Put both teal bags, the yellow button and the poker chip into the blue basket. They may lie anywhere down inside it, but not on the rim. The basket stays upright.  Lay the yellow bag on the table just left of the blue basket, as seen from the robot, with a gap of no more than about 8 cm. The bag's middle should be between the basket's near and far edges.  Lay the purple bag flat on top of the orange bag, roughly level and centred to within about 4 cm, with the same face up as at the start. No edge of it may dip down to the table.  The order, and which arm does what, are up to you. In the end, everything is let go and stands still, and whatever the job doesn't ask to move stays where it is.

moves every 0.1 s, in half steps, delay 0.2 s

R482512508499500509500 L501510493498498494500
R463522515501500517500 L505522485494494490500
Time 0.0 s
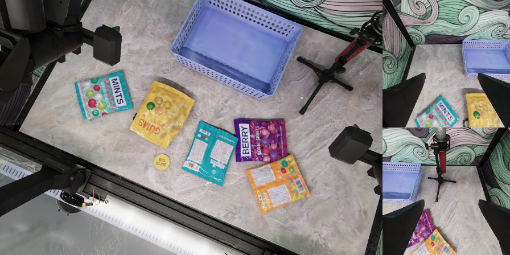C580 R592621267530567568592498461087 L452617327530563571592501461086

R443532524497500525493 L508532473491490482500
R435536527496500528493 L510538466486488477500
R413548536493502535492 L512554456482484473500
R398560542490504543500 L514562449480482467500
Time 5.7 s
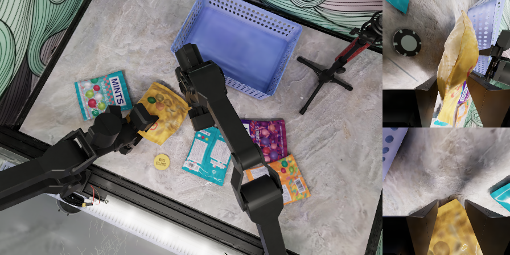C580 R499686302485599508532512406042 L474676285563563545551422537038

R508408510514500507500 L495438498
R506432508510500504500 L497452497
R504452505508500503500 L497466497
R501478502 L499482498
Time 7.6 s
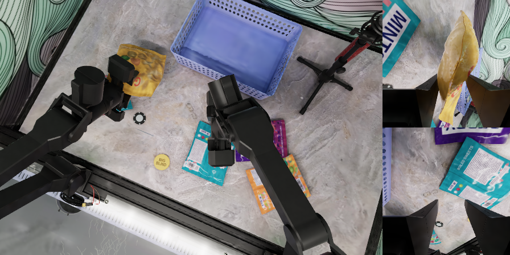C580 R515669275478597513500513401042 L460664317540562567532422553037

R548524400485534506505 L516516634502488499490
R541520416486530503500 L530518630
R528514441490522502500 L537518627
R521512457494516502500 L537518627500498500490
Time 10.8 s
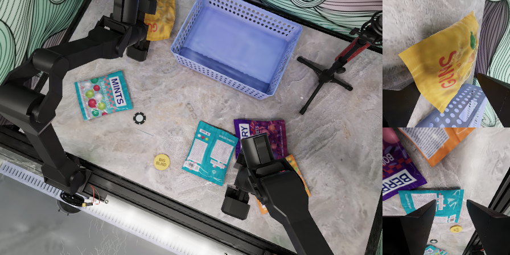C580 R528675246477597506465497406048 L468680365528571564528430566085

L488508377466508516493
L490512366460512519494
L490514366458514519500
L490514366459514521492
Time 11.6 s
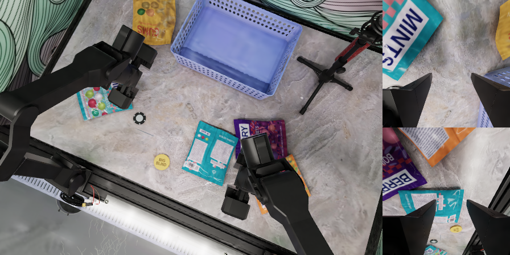C580 R528675246477597505465497406048 L462681316514597521551474582065

L493508404475520519500
L494506433483516516500
L495502450488512512500
L496502476493506505500
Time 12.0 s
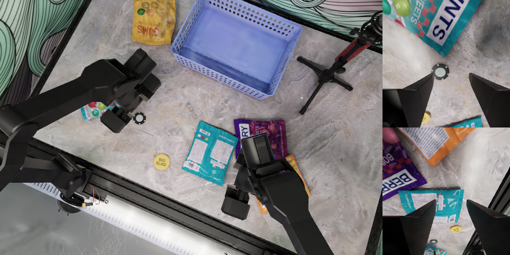C580 R528675246477597506465497406048 L460682295501600501564499576058

L499500492
hold
hold
hold
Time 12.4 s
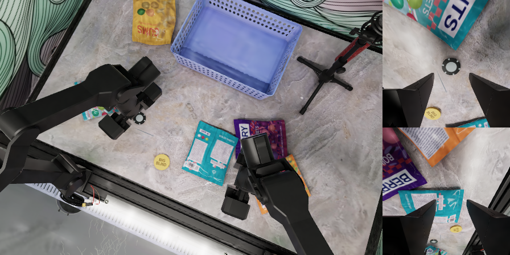C580 R528675246477597506465497406048 L459682290497600496567504574058

L500512500
L501522502
L498536501
L498544501
L497534499
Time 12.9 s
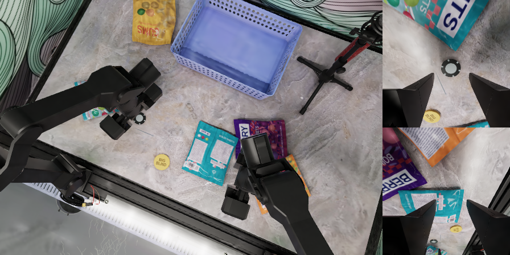C580 R528675246477597506465497406048 L459684290498600497567504574058

L500518500
L500510500
L499510498
L499506498
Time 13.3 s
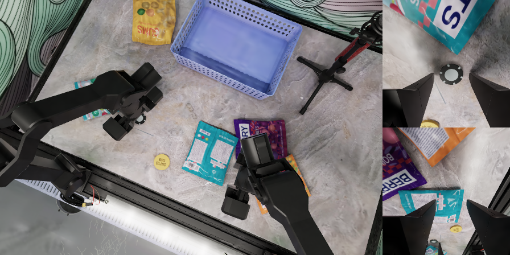C580 R528675246477597506465497406048 L459690290498600497567504574058

hold
L499502498500500500460
L497504499501500502460
L497502499499500503460
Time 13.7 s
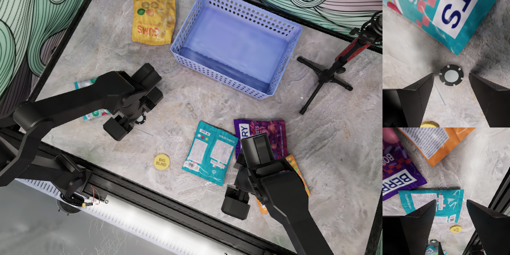C580 R528675246477597506465497406048 L459691291498600497567504574051

L499500498498500501465
L500492500500500500465
L499482498500500500465
L503458503
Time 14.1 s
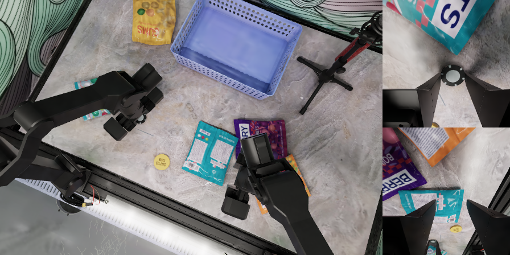C580 R528675246477597506465497406048 L459691290497600497567504574035

L509438507
L517430515
L522432517
L519450516
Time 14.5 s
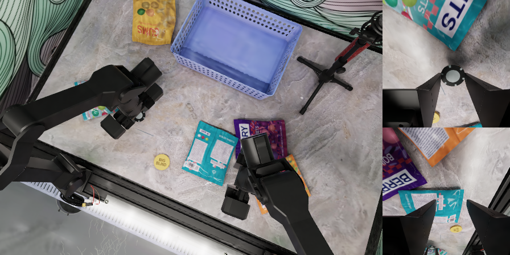C580 R528675246477597506465497406048 L460683291497600496567505574035

L513470510
L504486505
L503494503
hold
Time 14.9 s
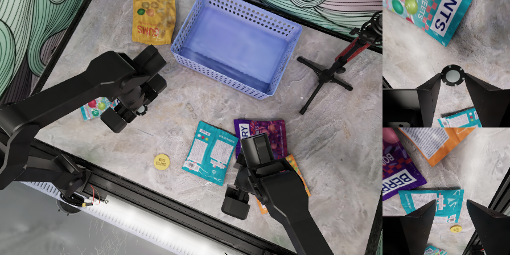C580 R528675246477597506465497406048 L463675293497600496567505574035

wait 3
L510490509503504497490
L519482516503510497490
L543466536508524492490
L562454550511534491490
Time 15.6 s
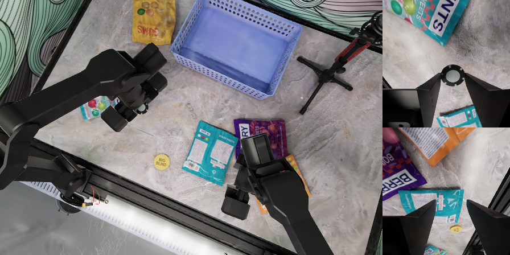C580 R528675246477597506465497406048 L464673295498600498568503573035

L583450570519544488490
L597456579521550487490
L607470586525554487490
L608484588526554489490
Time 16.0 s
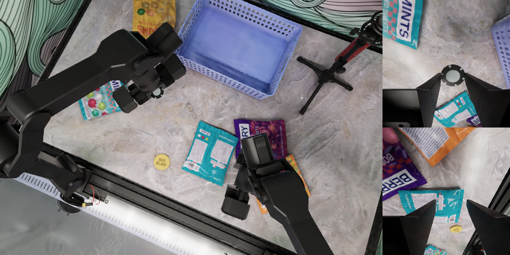C580 R528675246477597506465497406048 L478665306506600506584492553035

L608494589528554490490
L610496589529552492490
L608510588532550493490
L607522586532548493490
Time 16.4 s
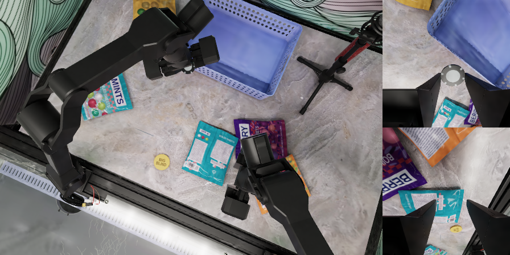C580 R528675246477597506465497406048 L497663321517597517596479521035

L595554578531544496490
L587574570529538497490
L563586552522528500490
L545586536515520500490
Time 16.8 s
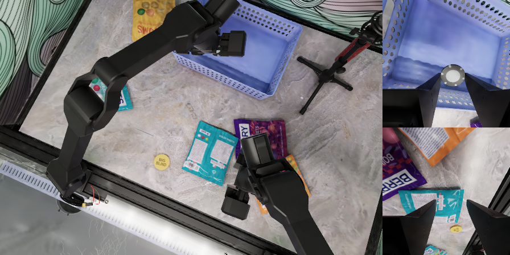C580 R528675246477597506465497406048 L521671340532590530594474479035

L522564517508510499490
L507546506
L500520500500500500519
L500506500500500500519
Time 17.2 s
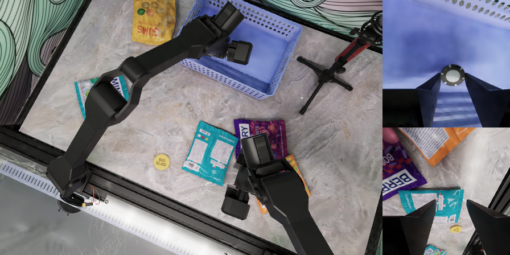C580 R528675246477597506465497406048 L528687345536587533591476466035

L500500500500500500519
hold
hold
hold
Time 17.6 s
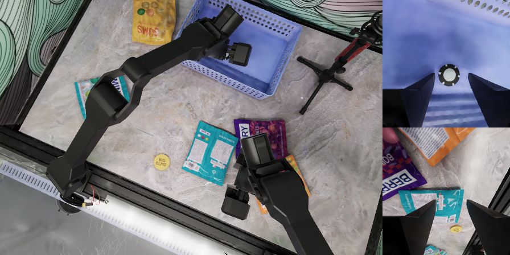C580 R528675246477597506465497406048 L528688345536587533591475465055

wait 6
L500486500
L500474500
L491450484499500503500
L483432470495502504500
L468422439492504508500
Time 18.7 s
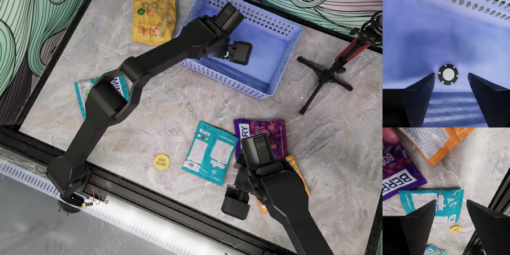C580 R528675246477597506465497406048 L528685345536587533591476466055

L456422421491506510500
L447438403490508513500
L444450396488510514500
L439480389487512516504
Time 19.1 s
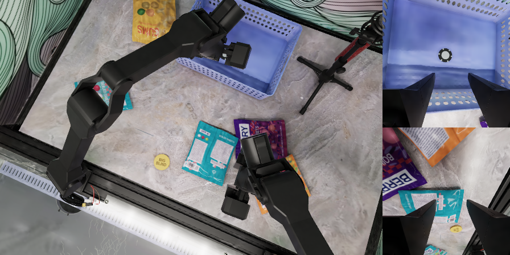C580 R528675246477597506465497406048 L522671335532590528591479464055

L438498387487512516500
L439522389489512515505
L438532392489514515500
L437540390489516515500
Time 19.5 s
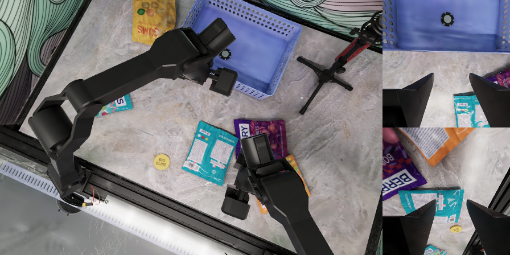C580 R528675246477597506465497406048 L509666311523596517590486458058

L439540389489518515500
L440540391490520517500
L440538391492522516500
L438538392492526516506
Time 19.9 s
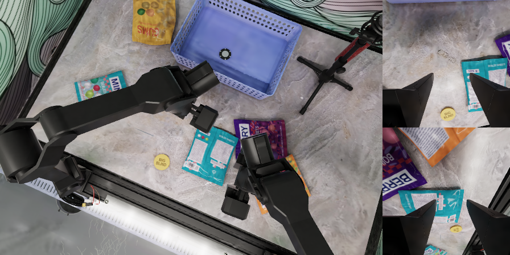C580 R528675246477597506465497406048 L496672288514599508586492449059

L440538391492530518506
L449534408493528516500
L455528423496524512500
L467518447498518510500
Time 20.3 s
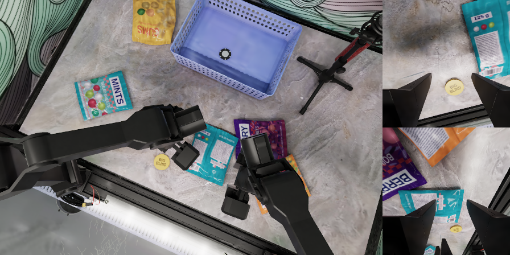C580 R528675246477597506465497406048 L483679267502600501575499434066

L478512462499514507500
L491506482499508503500
L495502493
hold
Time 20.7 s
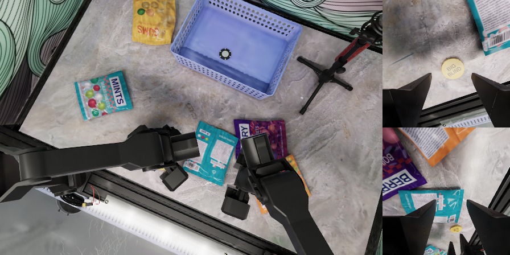C580 R528675246477597506465497406048 L477683257496600499567502426066

hold
hold
L502510499
L503520497
L503532497
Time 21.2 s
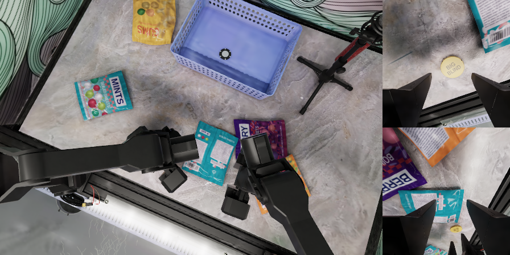C580 R528675246477597506465497406048 L477683256496600499566502425066

L501538497
L499530498
L499516498
L503510501
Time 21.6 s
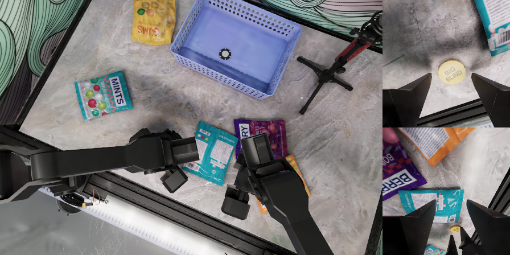C580 R528675246477597506465497406048 L477689256497600499566502425066

L500510500
L500504500500498500460
L500502500500500500460
L500500500500500500460
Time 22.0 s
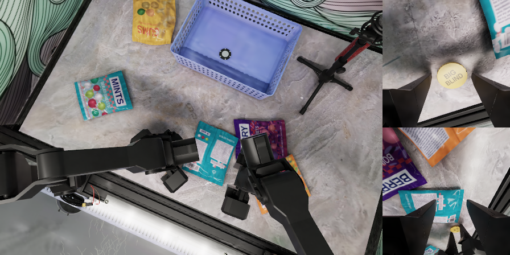C580 R528675246477597506465497406048 L477691256497600499566502425058

L500500500500500500460
L500492500500500500460
L498480501500500500460
L503458503
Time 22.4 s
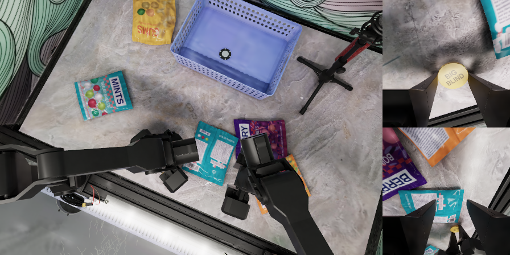C580 R528675246477597506465497406048 L477691256497600499566502425044

L505440507
L511432515
L513436521
L512454519
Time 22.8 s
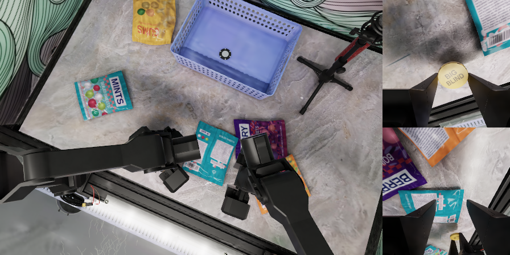C580 R528675246477597506465497406048 L478684256497600499567502425044

L508470514
L504488505
L501496502
hold
